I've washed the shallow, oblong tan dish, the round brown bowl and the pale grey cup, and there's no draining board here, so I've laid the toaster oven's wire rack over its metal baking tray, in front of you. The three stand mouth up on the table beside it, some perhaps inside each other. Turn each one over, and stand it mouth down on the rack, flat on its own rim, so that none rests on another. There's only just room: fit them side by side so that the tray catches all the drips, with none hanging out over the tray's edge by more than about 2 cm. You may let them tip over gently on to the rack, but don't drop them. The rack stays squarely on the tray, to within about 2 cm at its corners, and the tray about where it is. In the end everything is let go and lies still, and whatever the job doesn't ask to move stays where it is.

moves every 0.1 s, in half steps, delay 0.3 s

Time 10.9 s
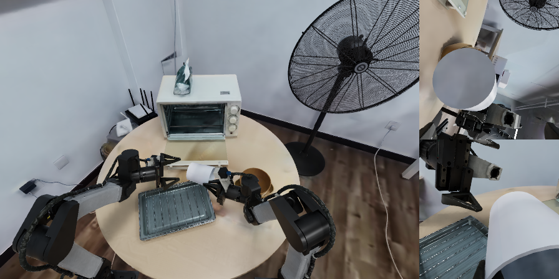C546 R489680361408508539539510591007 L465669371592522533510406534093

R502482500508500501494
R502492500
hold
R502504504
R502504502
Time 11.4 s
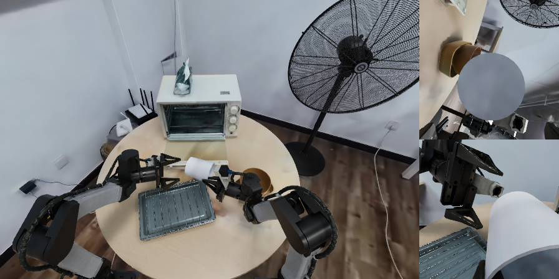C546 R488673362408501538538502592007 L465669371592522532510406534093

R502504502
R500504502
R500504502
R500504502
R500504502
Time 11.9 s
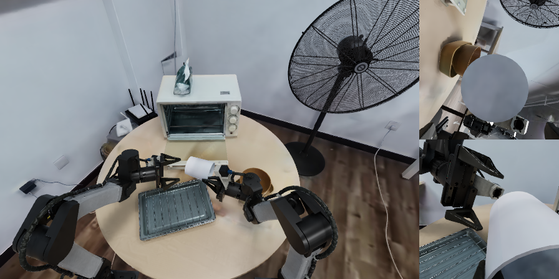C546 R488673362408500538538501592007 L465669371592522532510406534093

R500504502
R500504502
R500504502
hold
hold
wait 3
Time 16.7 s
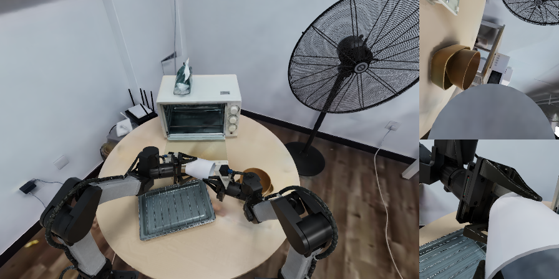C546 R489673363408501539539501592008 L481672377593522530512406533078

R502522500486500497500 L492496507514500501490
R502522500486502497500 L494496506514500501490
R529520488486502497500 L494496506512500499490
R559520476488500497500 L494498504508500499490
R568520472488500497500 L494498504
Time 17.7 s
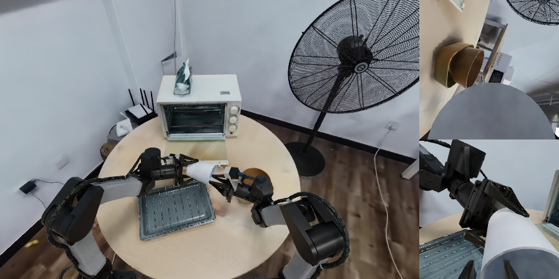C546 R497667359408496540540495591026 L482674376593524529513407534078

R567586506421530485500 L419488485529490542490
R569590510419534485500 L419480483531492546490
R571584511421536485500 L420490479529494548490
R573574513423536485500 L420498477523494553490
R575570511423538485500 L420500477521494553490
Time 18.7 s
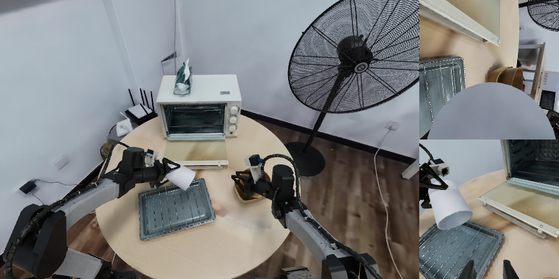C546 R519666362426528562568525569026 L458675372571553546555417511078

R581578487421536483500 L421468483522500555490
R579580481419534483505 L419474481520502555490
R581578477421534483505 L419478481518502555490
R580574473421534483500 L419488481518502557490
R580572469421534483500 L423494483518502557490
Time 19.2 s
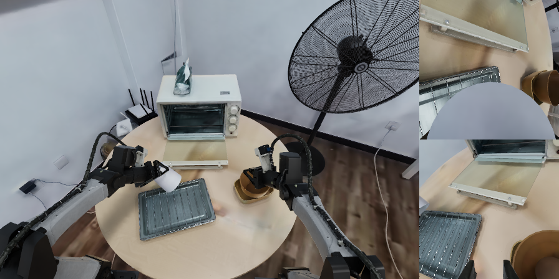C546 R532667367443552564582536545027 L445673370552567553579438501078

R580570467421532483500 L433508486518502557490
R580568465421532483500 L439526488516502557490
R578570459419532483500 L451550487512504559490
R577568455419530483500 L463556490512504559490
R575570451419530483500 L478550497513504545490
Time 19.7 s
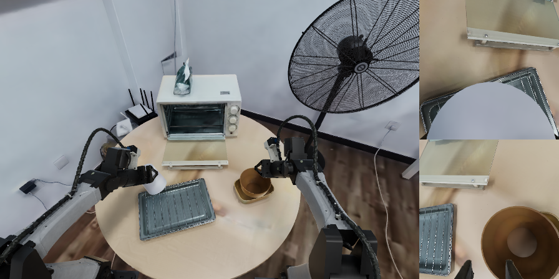C546 R545670372459574554591536519030 L433675368530575559594468494078

R571568447421528485500 L482542507514500531490
R554560440431522488500 L483526513511496519490
R542560435435520490500 L487520515511494513490
R532558432439518492500 L493516512508496507490
R528556438441518492500 L495516508508496505490
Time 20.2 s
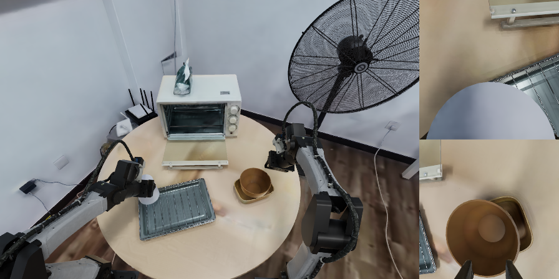C546 R557676377475590534596529495030 L428688364511579560599495488078

R524554440445516494500 L494516506504496504490
R518544441452514495500 L494508506504496504490
R514532439460510499500 L496504506504496504490
R510524439464508500500 L496506504504496504490
R510522441468508500500 L494512502
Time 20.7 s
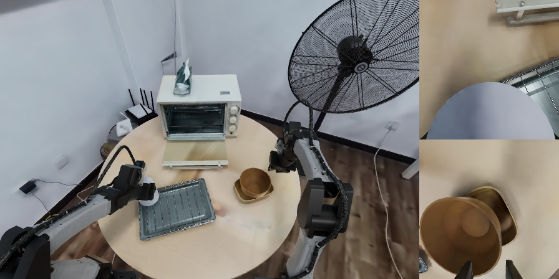C546 R562682377482596520596522484030 L427693365509578562599498488078

R508522443468506500500 L494516500
R508522443470506500500 L494514500
R507520447472506500500 L494506502
R505516454476504502500 L494506498
R502512462480502501500 L494504496
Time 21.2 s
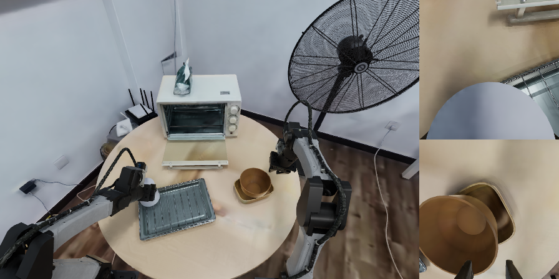C546 R562683375483597515596520481030 L427695366509577563599498488078

R498508470484502501500 L494504494
R497504480490500501500 L492504495
R497500488 L492504495
R498498496 L494504494
L494504494
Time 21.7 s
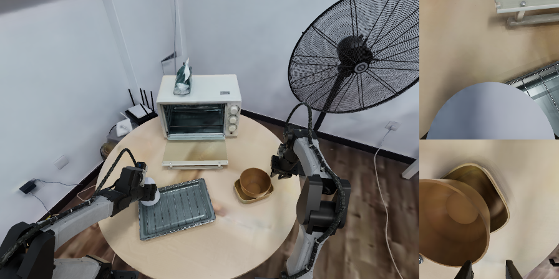C546 R563685370483598506596518476030 L428696367509576564599498488078

L496504494
L496504496
L496504496
L496504496
L496504496
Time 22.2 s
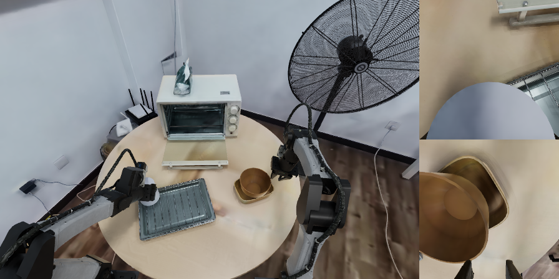C546 R563685369483598504596517476030 L427696367507576565599500489078

L496504496
L498504496
L498504496
L498504496
L498504496
L498504496
L500504496
R494528504 L498502496498500500515
R489554509 L500502496498500500515
R486572507 L500492494498500500512
R485570509 L504480494
R487560513 L502468494
R491554513 L504454498504502496500
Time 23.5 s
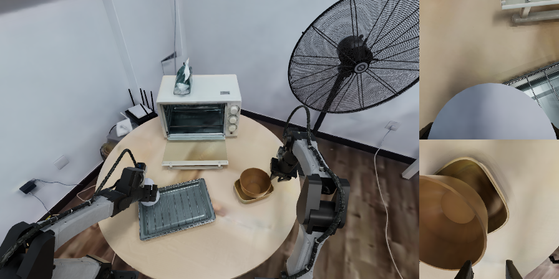C546 R563690369483598504596517476030 L427696366506577563599501490092

R493548508 L506442498506502496500
R492542507 L508438495506502496500
R492532503498502502481 L508436493504506496500
R494524500498502502481 L507436492500510496500
R494518498496502502478 L512434493498516494500
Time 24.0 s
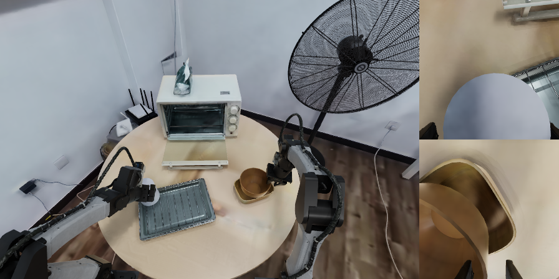C546 R561698370483598505596517477030 L426693364505578562599502490092

R494516496496502502488 L515434491496522494500
R496516494496502502495 L517436489496526494500
R498516494 L519438489496528494500
R498492494498500500500 L525438486495530492500
R499466492500498500496 L527438486493532492500
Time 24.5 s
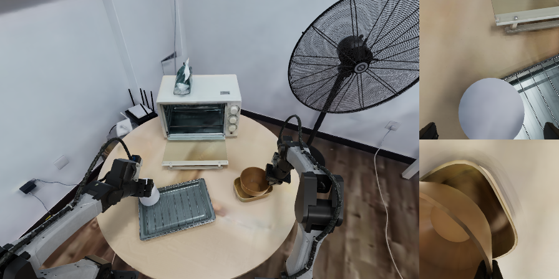C546 R560700371482598507595519477005 L426681363508577563599500486092

R498444494514490501496 L531438486493532492500
R496424496528484500496 L533440486493532492500
R490404501542478501496 L537448486493532492500
R486392505552474503496 L539454485492532495500
R477394512557470506496 L541456485492532495500
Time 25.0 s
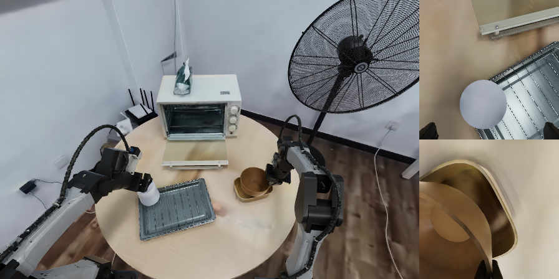C546 R560699371482598507596519478005 L429667361519578559596498472092

R471402516559468506496 L543452485492532493500
R461410517559468506496 L547452485492532493500
R455410519559468506496 L549452483492532493500
R445412522561468506496 L555456482493534492500
R437412522563466508496 L557458480491534491500
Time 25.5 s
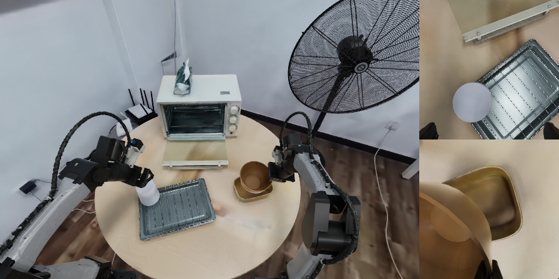C546 R558685368479594527597523495005 L433657360528580553591495459092

R431416520565466508496 L559460480491532491500
R429418521565468508496 L559458482491532491500
R425420523567468508496 L563462480493532490500
R423420525569468508496 L563462480493532492500
R423420525571470507496 L565466480492532493500
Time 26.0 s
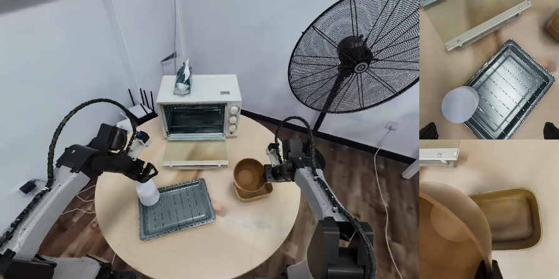C546 R549678368471583547596524517005 L441648358537581546584492447092

R423420525571470507496 L565468482491532491500
R421416525573470507496 L567474484491532491500
R422414527575470509496 L569478482491532491500
R421414525577470509496 L573484483491532491500
R421412523577472509496 L573488483491532491500
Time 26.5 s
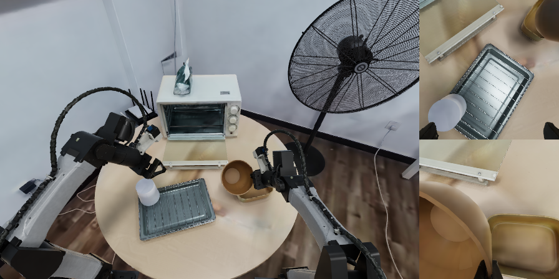C546 R536675367460568562590519538005 L450641356545581537575489435092

R421408521579472509496 L573498485491530491500
R421402519579472511496 L573502487493530490500
R425402517579472511496 L571510489493530488500
R425406517577474511496 L570514493493532488500
R447416513563480510496 L554508497495524488500
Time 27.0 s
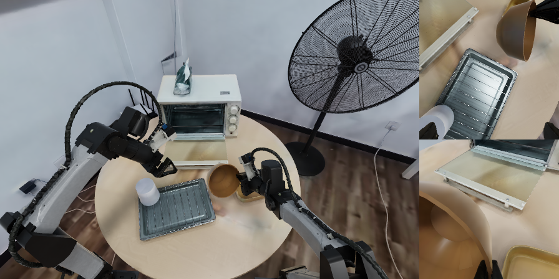C546 R521675368447548570582508557005 L461640355551582527564485425092

R451418511559482510496 L550506501499522488500
R456416509557482510496 L546504501501522486500
R452422505555482510496 L548506501501522486500
R464430500547486509496 L542508501499518488500
R470432500543488509496 L538512500497516490500
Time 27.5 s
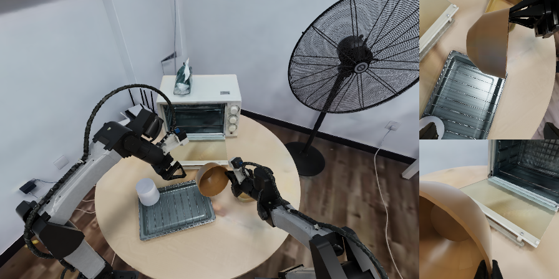C546 R511672370437528572574495567005 L469644354553583517556481419092

R476430500541490509496 L534514498495516490500
R474436500539488508496 L532514498495516490500
R474442496537488508496 L532514498495516492500
R474444496536488506496 L532514498495514492500
R476444494537490508496 L532514498495514492500
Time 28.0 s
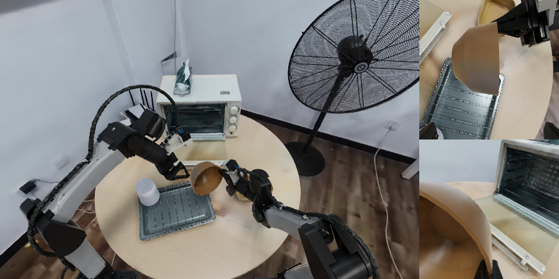C546 R505670370432517571570487570005 L472644354556581516551481416092

R480442495535490508496 L530510498497514490500
R486444495530494506496 L526508498497512490500
R492444497526494506496 L524508498497512492500
R494446494522496507496 L524504498497510492500
R496450496520496507496 L524504498497510492500
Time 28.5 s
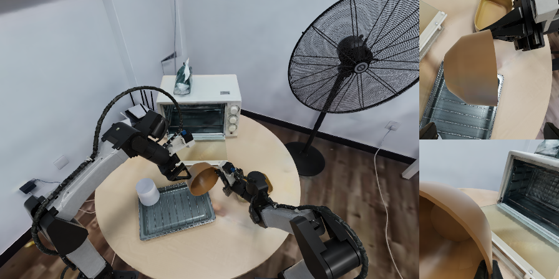C546 R501670370428510569567481572005 L473646354557581513549480415092

R496452496520496505496 L524504498497510492500
R496456496518498505496 L520502499497508492500
R498462498514498505496 L514500497498506494500
R498470498510500503496 L508498497
R500478498506500502496 L502500498
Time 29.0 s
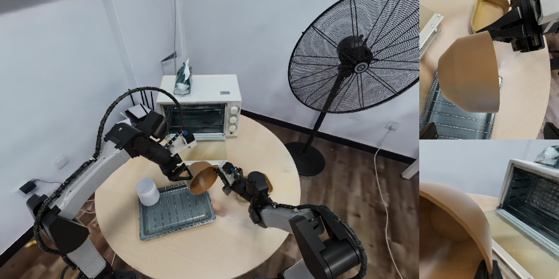C546 R500668370427506569566478572005 L475647354558581512546479414092

R500484500
R500490502
R500496502
hold
hold
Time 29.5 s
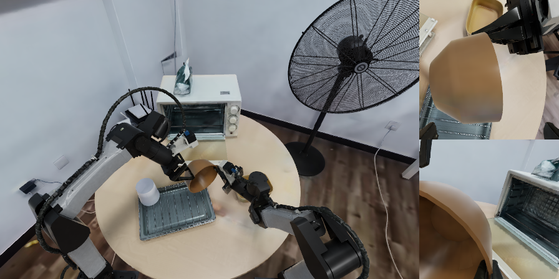C546 R500663370427501568566475571005 L476647354561579509543477413092

hold
hold
R500504502
R500506502
R500506502
hold
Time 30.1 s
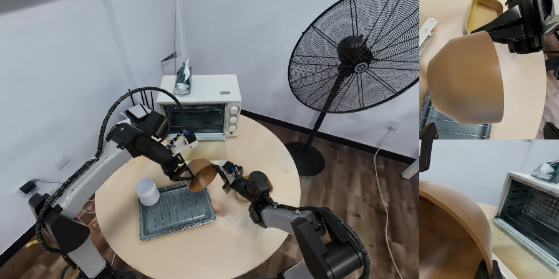C546 R500662370427500568566474571005 L476647354561579509543477413092

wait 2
L498502504498502498500
L496504506496504496500
L497504514496504496500
L495502520496502494500
L504510526
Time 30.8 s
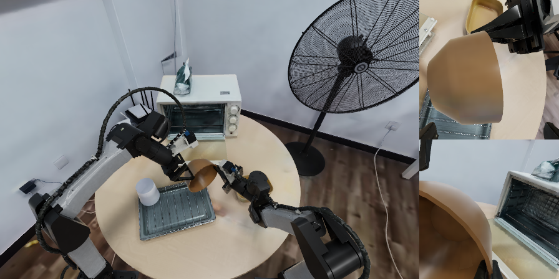C546 R500663370427501568566475571005 L477647354561579509543477413092

L512510525504500494500
L515504519506502494500
L513510519504502494500
L513512517
L511516517
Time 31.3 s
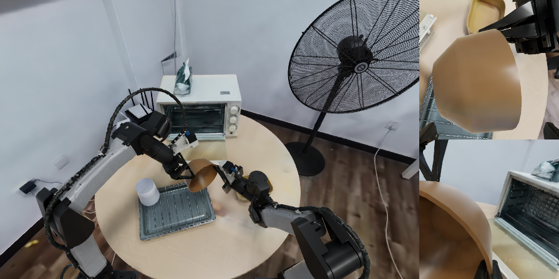C546 R500663370427501568566475571005 L477651357561579506542474413092

L509512513
L509508511
L509506509
L509508509
L508508507500500498500
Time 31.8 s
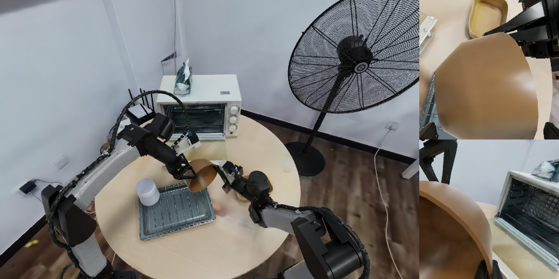C546 R500663370427501568566475571005 L478654360561579506542474413092

L508508507
L508506505
L506504504
L504502504
L504500504
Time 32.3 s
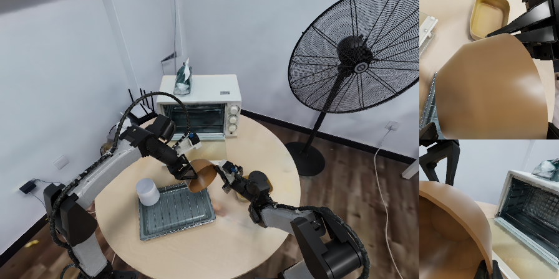C546 R500663370427501568566475571005 L479656361561579507542474413092

L504500502
L504498502
hold
hold
hold
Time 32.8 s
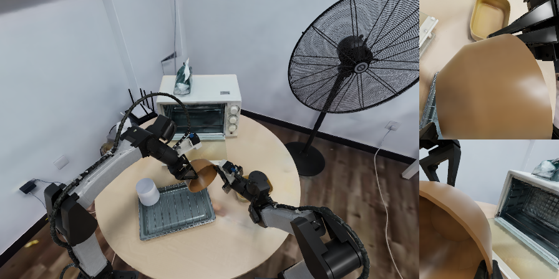C546 R500663370427501568566475571005 L479657361562578507542475413092

L502500500498500500480
L502500500498500500480
L500498500500500500489
L500498500500500500490
L500498500500500500490
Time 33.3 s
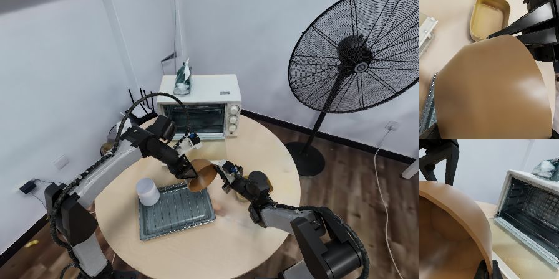C546 R500663370427501568566475571005 L479657361562578507542474413083

L500498500500500500490
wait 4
R500498498502500500522
R500498498502500500522
R500498498500500500517
L500494500
R500504498 L500492500
R500504498 L500492500
R523504478 L500492500
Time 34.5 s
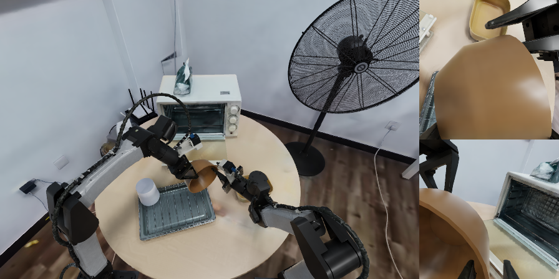C546 R500662370427500568566474571026 L479658361561579506542473413083

R543504457 L500492500
R549508449 L500492500
R553518452488502495500 L500492502
R548530461479504491500 L500492500
R552544471467510488500 L498500500516504507490
R555556480459514485500 L496510500531508514490
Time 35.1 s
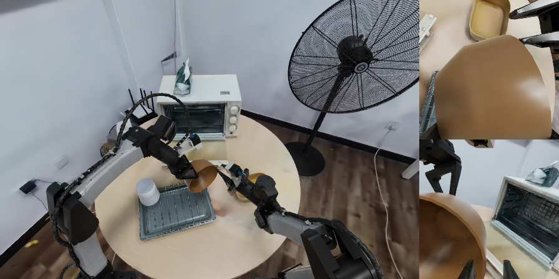C546 R505659365428497569567473569026 L479658361561579506542473413083

R558572494449516481500 L494518502543512519490
R560578502444518478500 L494524502550514525490
R565572510442520478500 L495524510554514527490
R567568512444520478500 L495524520556514526490
R569570512442522478500 L494526524558512526490
